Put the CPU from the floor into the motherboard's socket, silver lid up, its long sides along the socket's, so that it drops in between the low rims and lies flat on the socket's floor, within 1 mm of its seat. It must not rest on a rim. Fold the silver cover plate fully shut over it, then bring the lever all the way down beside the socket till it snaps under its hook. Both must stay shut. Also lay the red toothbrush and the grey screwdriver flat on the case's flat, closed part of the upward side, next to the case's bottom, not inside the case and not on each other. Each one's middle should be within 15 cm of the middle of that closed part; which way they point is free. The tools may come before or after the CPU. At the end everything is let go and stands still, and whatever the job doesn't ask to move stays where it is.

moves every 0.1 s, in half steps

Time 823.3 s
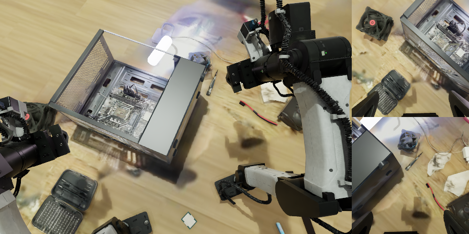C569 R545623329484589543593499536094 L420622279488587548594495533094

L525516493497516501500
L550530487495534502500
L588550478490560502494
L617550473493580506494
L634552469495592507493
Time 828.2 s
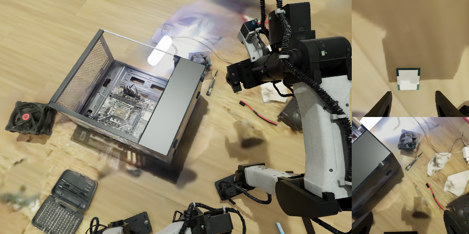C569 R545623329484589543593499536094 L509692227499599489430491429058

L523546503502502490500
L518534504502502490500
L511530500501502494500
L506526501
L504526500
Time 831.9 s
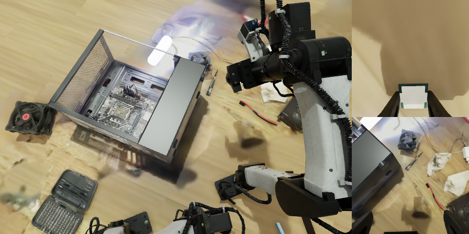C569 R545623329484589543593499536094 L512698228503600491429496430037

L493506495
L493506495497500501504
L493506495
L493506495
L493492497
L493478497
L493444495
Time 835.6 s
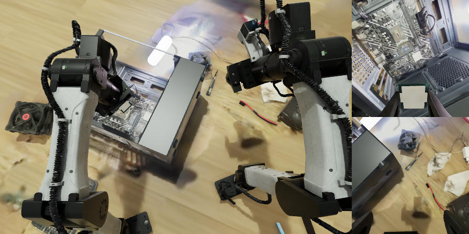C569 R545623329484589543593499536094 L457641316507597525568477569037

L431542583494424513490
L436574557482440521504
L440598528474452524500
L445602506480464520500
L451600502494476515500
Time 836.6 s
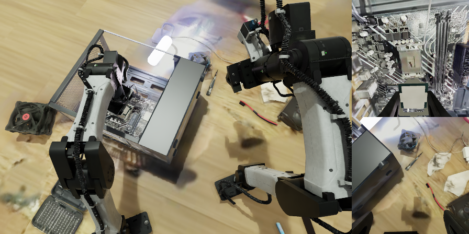C569 R545623329484589543593499536094 L449675325492599507546497589037

L474468515512490507500
L475470511512490507500
L474470508510490507500
L479470508510492507500
L484472506509494504500
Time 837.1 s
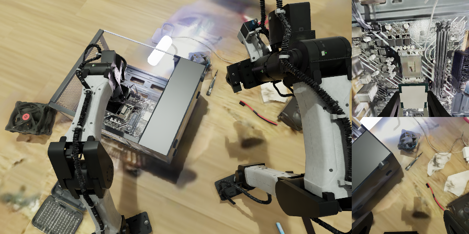C569 R545623329484589543593499536094 L447675326490599508544497590037

L492472508508498501500
L499474508508500501500
L499478506506500501490
L502490501503500499504
hold
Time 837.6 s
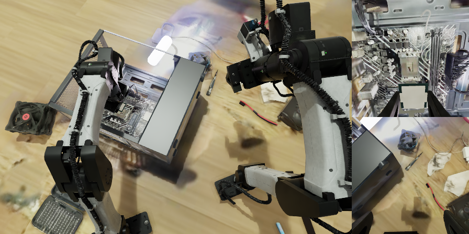C569 R545623329484589543593499536094 L446671327488599512542494590037

L503504499
L503504499
L503504499
L503504499
L503504499
L503504499
L503504497
L502506496
L502506496
L491526500500500500500
L479546504504498502500
L476564505
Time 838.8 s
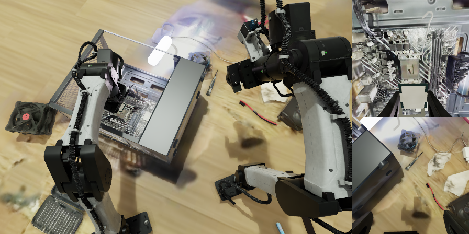C569 R545623329484589543593499536094 L445673327488598513542493591037

L477568507
L487560514505500502500
L493562516505502502500
L497552512
L497540507
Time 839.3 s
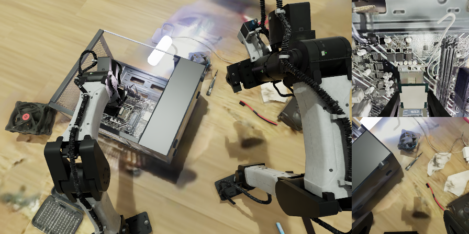C569 R545623329484589543593499536094 L442681327488598514540492591037

L498532504
L498532499
L499534497
L498534495495504502500
L498530495495504502500
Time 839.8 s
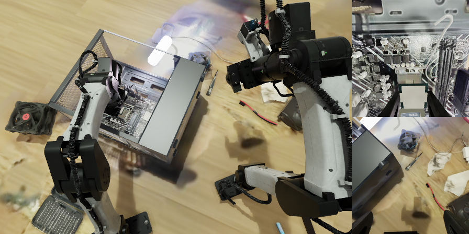C569 R545623329484589543593499536094 L442683328488598515540491591037

L499524497
L498516499
L498508499499502502490
L499502497499500502504
hold
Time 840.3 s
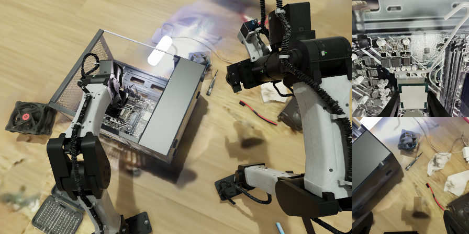C569 R545623329484589543593499536094 L442686327488598514541492591037

hold
hold
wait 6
L501506503
L500514504
L499518502
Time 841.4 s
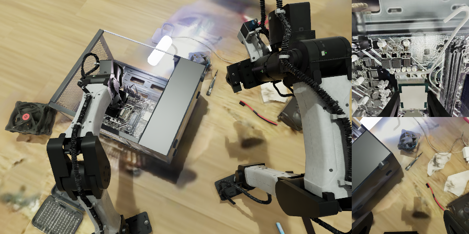C569 R545623329484589543593499536094 L442686328487598514541492591037

L500522500
L502520495
L506516492
L507512488
L506506485
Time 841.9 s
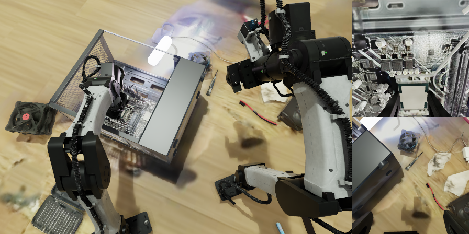C569 R545623329484589543593499536094 L442688327487598514541493591037

L509502484
L512502479500500500490
L513502481
L512502483498500499504
L512502483
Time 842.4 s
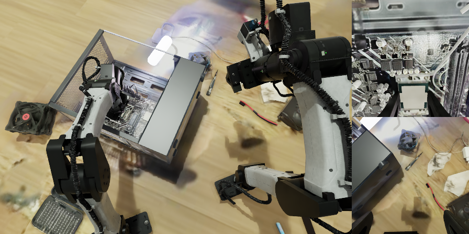C569 R545623329484589543593499536094 L442688327486598517541490591037

L512502483
L512502483
L510504483
L510504483
L510504483495500498500
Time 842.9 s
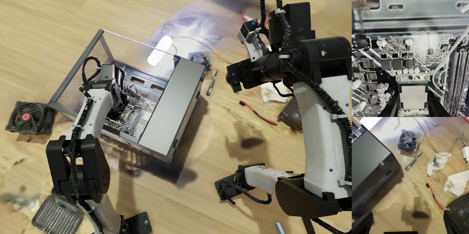C569 R545623329484589543593499536094 L442688327486597518541490591037

L510504483493500497500
L507504484493500497500
L506502485493500497500
L506502485493500497500
L506502485493500497500
L504502486493500497500
L504502486494500499500
L504502486494500499500
L504502486494500499500
L503502488494502499500
L503502488495502498500
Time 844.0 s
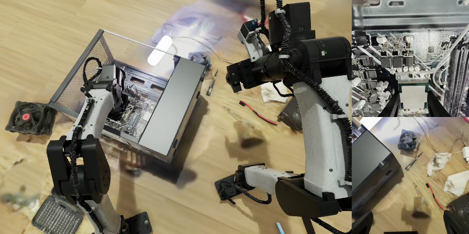C569 R545623329484589543593499536094 L443688326486597518540490591037

L503502488495502498500
L503502488494502499500
L503502488494502499500
L503502488495502498500
L503502488495500498514
L503502488495500498511
L500502489496500500506
L490500502
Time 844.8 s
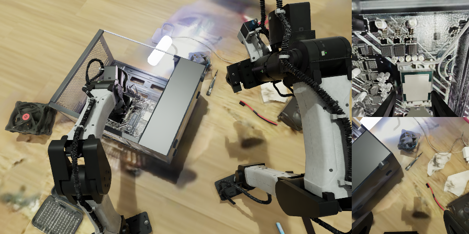C569 R545623329484589543593499536094 L445688324490599514541492591047

L482498507504498506500
L481498509504498506500
L483498508504498506500
L485478513504498506500
L486460518504498506500
L496444514496496498533
L510438513492492492533
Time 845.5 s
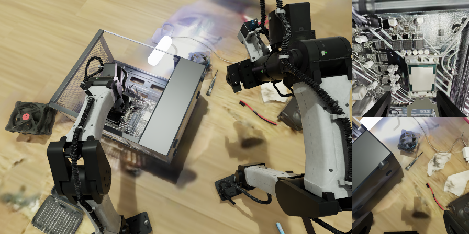C569 R545623329484589543593499536094 L445683322489599508541497591069

L511456525500492491519
L509486528504492491500
L509506528506494492500
L509508539511494494500
L507504549518494495500
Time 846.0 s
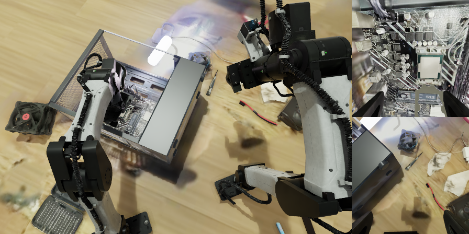C569 R545623329484589543593499536094 L446680319490600500540504592079

L507500553520494494500
L505498553519496495500
L503500547519498497500
L500500539518498499500
L500500530513500499500
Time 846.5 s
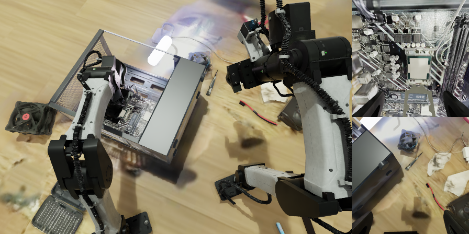C569 R545623329484589543593499536094 L447679323493600505538499592079

L497500521511500500500
L499500513506500501500
L498500505
hold
L497502497
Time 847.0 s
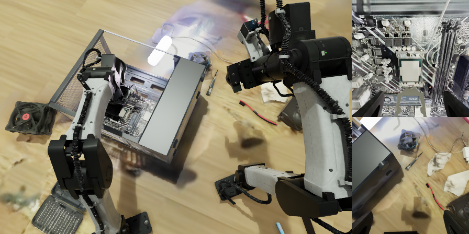C569 R545623329484589543593499536094 L447679326493599509538494592079

L498502495
L498502495
L499502493
L501502494
L501502494
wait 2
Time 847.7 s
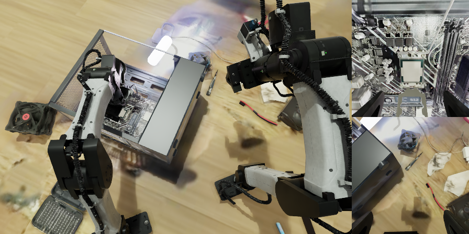C569 R545623329484589543593499536094 L447680325493599508538495592079

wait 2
L500496500
L511496494
L525496489
L538496484
L545488487
L552478490508500501500
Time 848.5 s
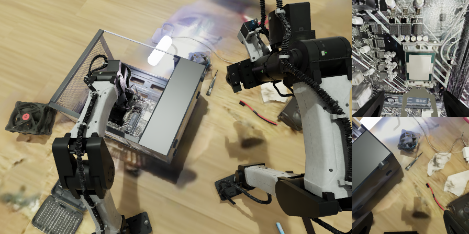C569 R545623329484589543593499536094 L451684321493600503537500593079

L549470493511500500500
L533466499513498501500
L518468504511498500500
L508472506511498500463
L506474507508500501463
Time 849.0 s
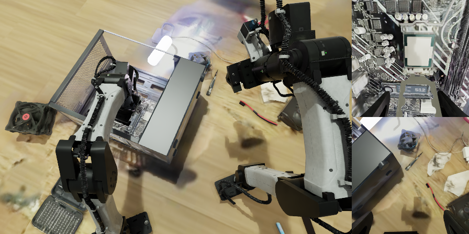C569 R545623329484589543593499536094 L455683321493600505537498593055

L506474507508500501479
L504474495
L504474495
L504474495
L488472501504500502506
L475470507
L459470513
L448472519
L439478524
L429488528
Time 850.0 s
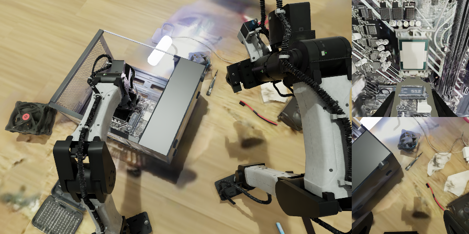C569 R545623329484589543593499536094 L454682322496600507537495593046

L426502529504500506500
L420516533502502510500
L415530535503502512500
L412544536504502515500
L412544536505502518500
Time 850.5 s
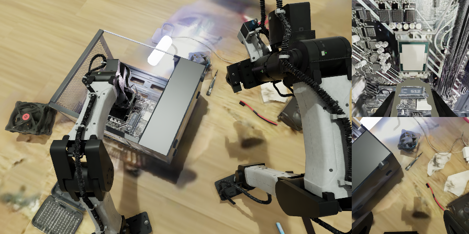C569 R545623329484589543593499536094 L453682322501600506536494593047

L415542535505502519500
L416542533503502519500
L416544533504502521500
L416542533504502521514
L416542533504500521505
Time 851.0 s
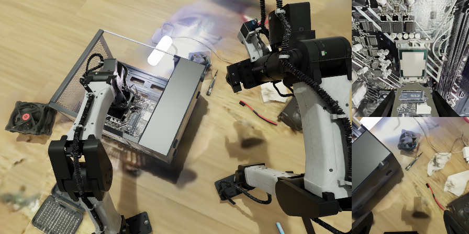C569 R545623329484589543593499536094 L451682323499600508537493593050

L431544528502500516500
L473544521498504505495
L505538504493508501500
L513524499495506496500
L516512498496502494500
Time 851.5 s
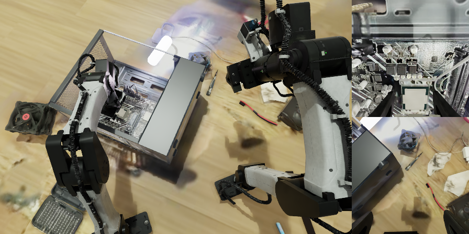C569 R545623329484589543593499536094 L440687327490599509537495593052

L514506498
L514504498
L514502498
L512500497
L510500498
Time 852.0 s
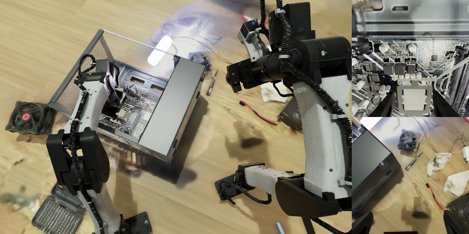C569 R545623329484589543593499536094 L440688327491599509537495593052

L508500497
L504500495
L502500495
L501500494
L500500496
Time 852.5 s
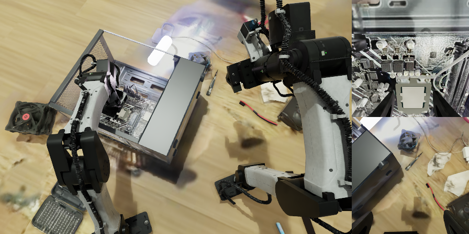C569 R545623329484589543593499536094 L441688327493599509538495593052

hold
hold
hold
hold
L499472502
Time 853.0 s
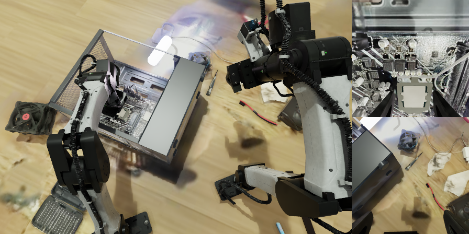C569 R545623329484589543593499536094 L441687327493599508537495593052

L497446501
L495432507503536503500
L494434504502574505500
L488442501500604509506
L486438507502622510506
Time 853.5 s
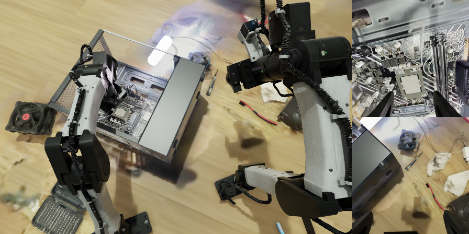C569 R545623329484589543593499536094 L441679329494599510563496578055

L475438517505628513506
L468442523506632516500
L449458528507632525500
L438474532505632528500
L431488537504632535500
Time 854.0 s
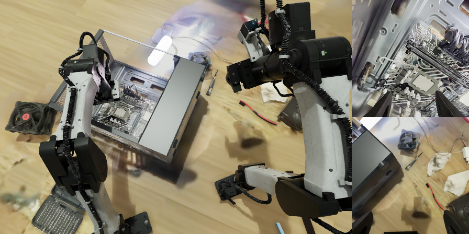C569 R545623329484589543593499536094 L436673332496599514599502513059

L425492552510632537500
L440496548510598531500
L454498541512562523500
L470494533511534516500
L476492529512518512500
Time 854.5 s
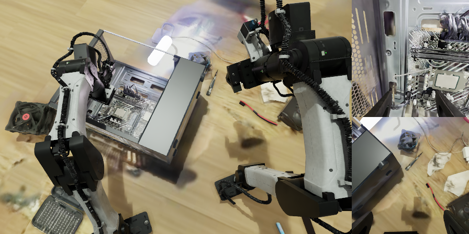C569 R545623329484589543593499536094 L430674334494598516594511468059

L478492525511510509500
L478492525512506507500
L480494522510504507500
L485494515509500504500
L490496509505500502500
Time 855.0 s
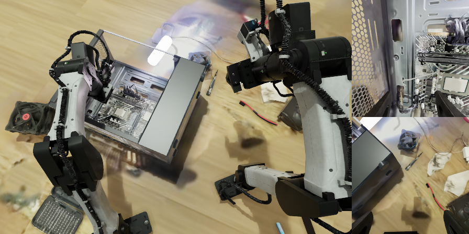C569 R545623329484589543593499536094 L427673337492597521592516464059

L497498503
hold
L502500496
L502500496
L502500495
L502500496
L502502495
L502500496
L502502496
L502500496
L503518499
L502536501
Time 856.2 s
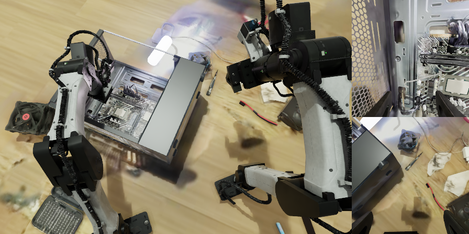C569 R545623329484589543593499536094 L427674337491597521592516464059

L505548504
L503550512
L516534514
L527524508
L539506502
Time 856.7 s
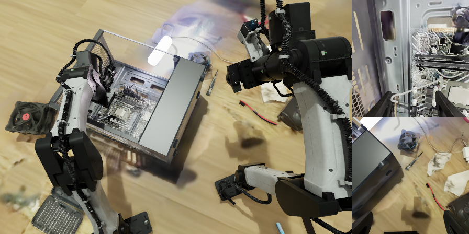C569 R545623329484589543593499536094 L428682335491598519592515464059

L549486498
L559462495508500497500
L575448487506502492500
L591444483502504486500
L596448475499504482500
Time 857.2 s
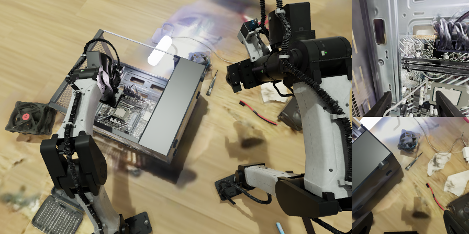C569 R545623329484589543593499536094 L435680335490597521592517464059

L590456463495502476500
L583456460494500473500
L582464457491500470500
L587474457489500467500
L587490455486502461500
